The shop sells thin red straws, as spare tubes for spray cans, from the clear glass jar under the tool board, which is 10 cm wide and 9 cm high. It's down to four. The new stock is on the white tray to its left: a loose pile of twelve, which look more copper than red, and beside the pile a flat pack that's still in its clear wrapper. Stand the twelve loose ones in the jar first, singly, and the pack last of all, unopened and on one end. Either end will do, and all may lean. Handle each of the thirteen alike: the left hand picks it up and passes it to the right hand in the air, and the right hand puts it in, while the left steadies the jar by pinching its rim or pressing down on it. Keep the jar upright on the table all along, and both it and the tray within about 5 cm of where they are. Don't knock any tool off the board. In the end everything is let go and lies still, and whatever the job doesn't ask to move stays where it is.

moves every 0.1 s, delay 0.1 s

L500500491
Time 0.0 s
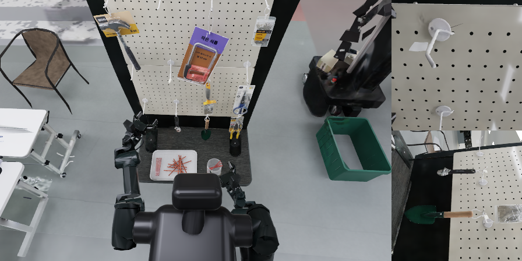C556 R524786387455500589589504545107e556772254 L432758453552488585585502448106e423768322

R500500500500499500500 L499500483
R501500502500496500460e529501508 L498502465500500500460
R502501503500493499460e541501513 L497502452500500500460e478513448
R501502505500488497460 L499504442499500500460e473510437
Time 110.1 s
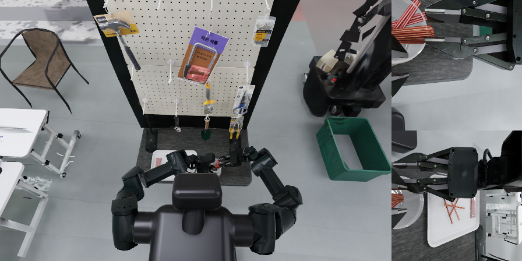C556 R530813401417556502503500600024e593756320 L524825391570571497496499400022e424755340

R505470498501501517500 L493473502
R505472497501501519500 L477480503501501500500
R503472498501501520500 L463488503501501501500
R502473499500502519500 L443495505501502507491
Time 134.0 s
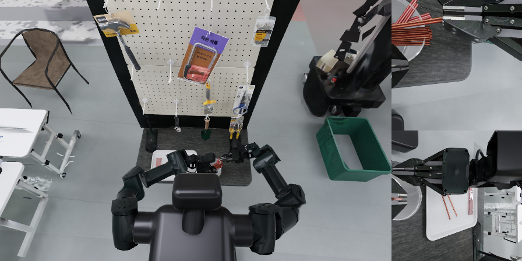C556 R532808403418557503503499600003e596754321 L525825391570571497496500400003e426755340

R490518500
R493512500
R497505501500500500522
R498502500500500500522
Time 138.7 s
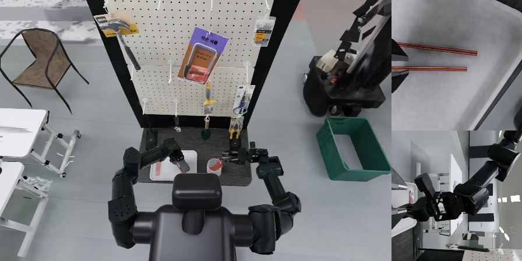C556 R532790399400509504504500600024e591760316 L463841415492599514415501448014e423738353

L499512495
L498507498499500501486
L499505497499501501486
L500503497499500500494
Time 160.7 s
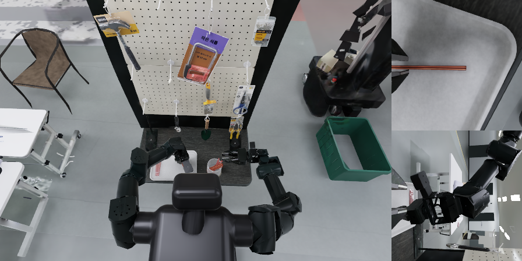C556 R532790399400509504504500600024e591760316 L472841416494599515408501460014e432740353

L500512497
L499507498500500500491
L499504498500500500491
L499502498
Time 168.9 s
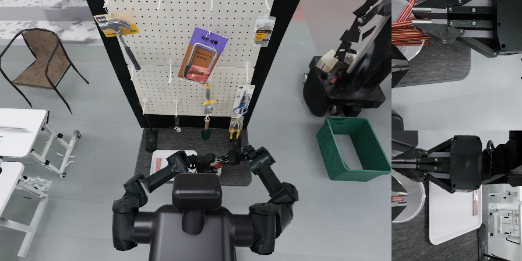C556 R528817404418557502503500600013e590756324 L525825391571570497495500400004e428761335

R498501500500500500505
hold
hold
hold
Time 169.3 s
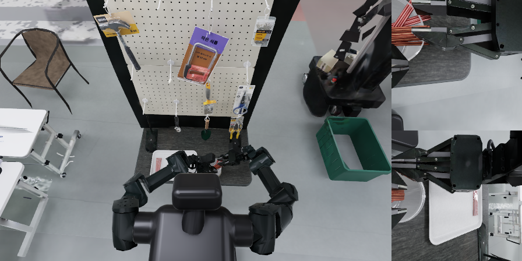C556 R528817404418557502503500600024e589756324 L525825391571570497495500400004e428761335

hold
R503496500 L500500500500500500521
R506493500 L500500500500500500521
R510485499501500502500 L499492500500500500516
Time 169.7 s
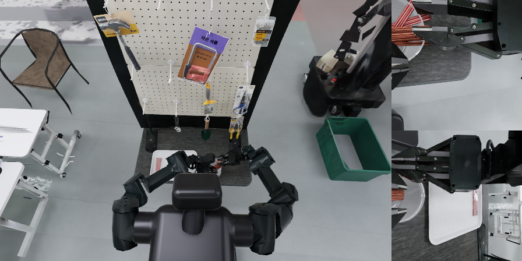C556 R528817404418557502503500600024e590756324 L525825391571571497495500400007e428761335

R511479498501500505500 L499484501
R509474496501500512500 L496476502
R505470494501501517500 L493473503
R505472493500502519500 L480480502501497500500
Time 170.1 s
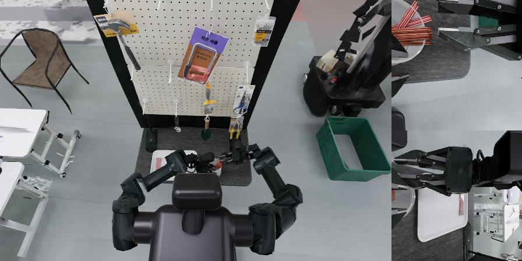C556 R531807403411546502502499600024e593756321 L523821390570571497496499400023e424760335

R503471493500501520500 L467488501500495501500
R502473494500501519500 L446496499499483506522
R502473494501501519500 L433498500499472510522
R503481495501501513500 L428496496497465512515
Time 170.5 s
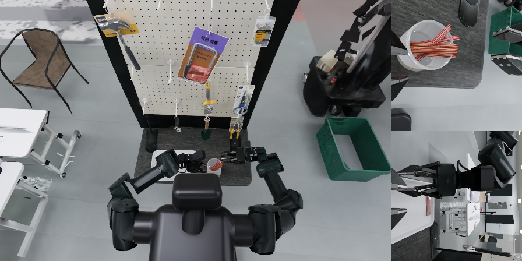C556 R532794400402519503503500600024e593758318 L505818392564576509515500401036e412759330

R502490497500501507500 L427496496495461513500
R501495499500500504500 L428496496493460511500
R500498499 L429497498491459510500
L428508500488457508500
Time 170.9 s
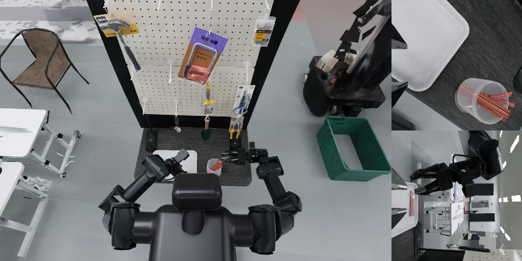C556 R532790399401509504504500600024e592760316 L473818390533589531566501425045e406765317

L426517505488457506500
L415529505484452507500
L408535504481447506500
L425536500483455503500
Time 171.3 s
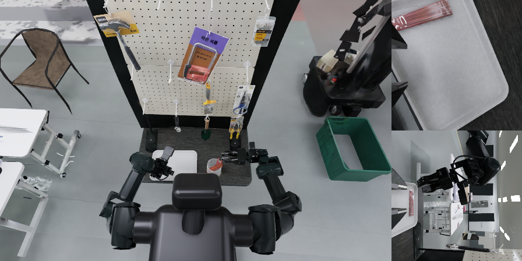C556 R532790399400509504504500600024e591760316 L450824392510595529593501463045e409767314

L447536497487466500500
L482521496494485498500e487494501
L499504501499497499500e478490503
L496501500
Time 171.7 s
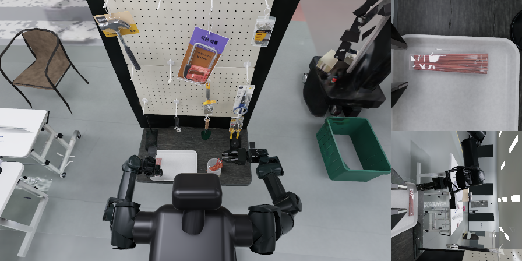C556 R532790399400509504504500600024e592760316 L434834391502598518600498500045e411768314

L500499502
L501498502
L501498503
L501498502
L501499501
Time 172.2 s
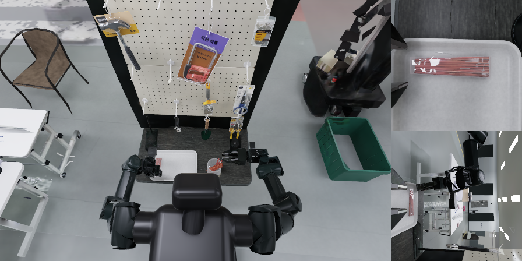C556 R532790399400509504504500600024e592760316 L432835391500599517600500499045e408767315

hold
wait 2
L500503505
L500506510
L500511516
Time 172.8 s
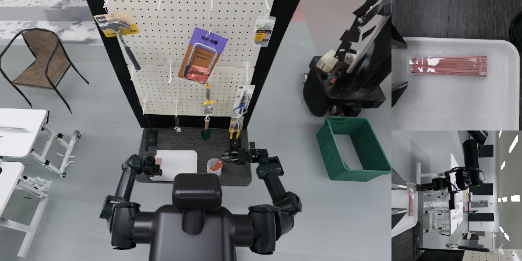C556 R532790399400509504504500600024e592760316 L432835392500598517600500500045e408766315

L500515520e495486523
L499516516e494486520
L495517510
L498514503
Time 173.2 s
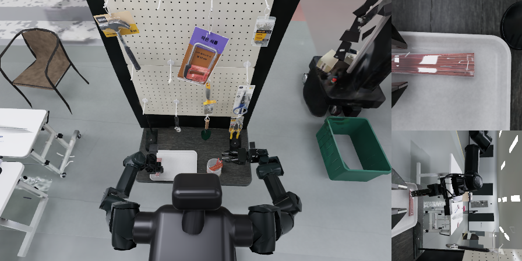C556 R532790399400509504504500600024e592760316 L433842399501598518600499500045e408762322

L499509500
L500505500500500500460
L500502500500500500460
L500501500500500500467
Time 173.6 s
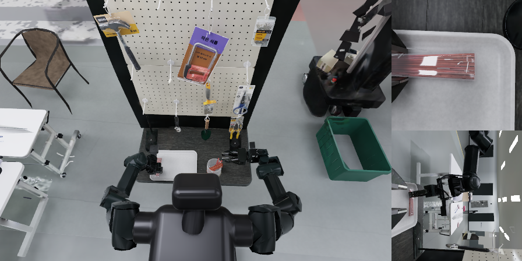C556 R532790399400509504504500600024e592760316 L433845400500598518600500500029e408762324

L500501500499500500475
L499501499499500500476
L500501499500501500476
hold
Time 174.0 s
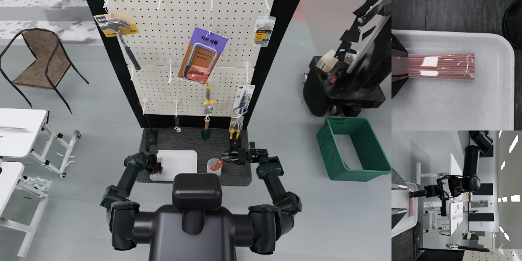C556 R532790399400509504504500600024e592760316 L433845400500598517600500500025e408762324

L499495499
L499488499
L502478501
L505472501
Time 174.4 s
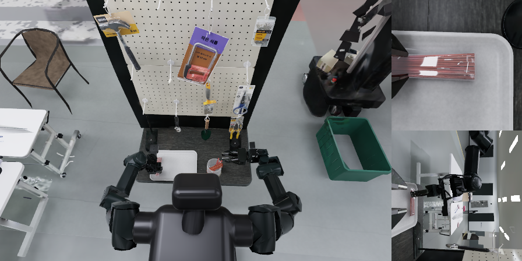C556 R532790399400509504504500600024e592760316 L433843399500599517600500499025e408762324

L526466501501503499490
L546461500502506499490e510503504
L563459500507518497490e504497508
L565459501511530498490
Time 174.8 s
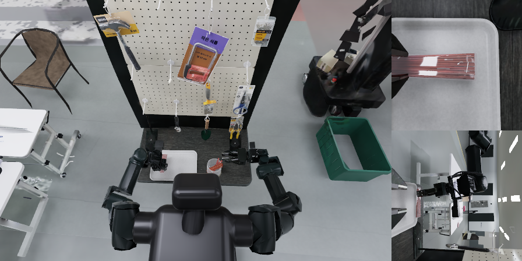C556 R532790399400509504504500600024e592760316 L442830399501599517600500496025e410763324

R500500500500500500533 L567458502513539496490
R500500500500500500533 L568456504514543494490
R492498501500500500522 L563456505514544493490e479457535
R485495502500500500506 L559459506513544492490e475446539
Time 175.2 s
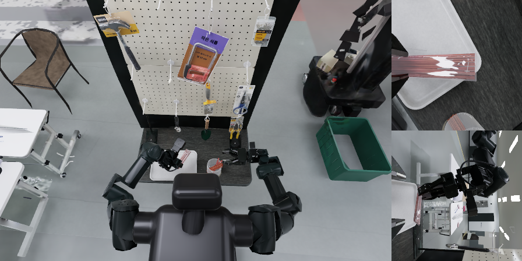C556 R532790399400509504504500600053e591760316 L474812399525593528580496441025e409756332

R478493502 L537472507512546491490
R473493501 L522482505510548489490e471451517
R472492501 L506492503507548489490e475462508
R472491502 L499498501505549489490e486475506
